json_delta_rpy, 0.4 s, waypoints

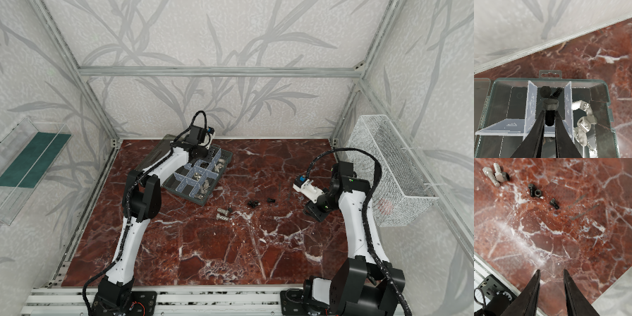R 258 -311 154, 27 27 -93, 69 -72 -1, 31. L 597 66 62, 60 -27 -75, -40 -91 0, 13. Camera -118 -62 888, 64 0 -77, 0 -100 0

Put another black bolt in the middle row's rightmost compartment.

{"right": {"position": {"x": 0.7, "y": -0.2, "z": -0.8}, "rotation": {"roll": 0.0, "pitch": -0.1, "yaw": 0.1}}, "left": {"position": {"x": 20.4, "y": -10.9, "z": -1.5}, "rotation": {"roll": -1.3, "pitch": -4.7, "yaw": -1.5}, "grip": 0.30}}
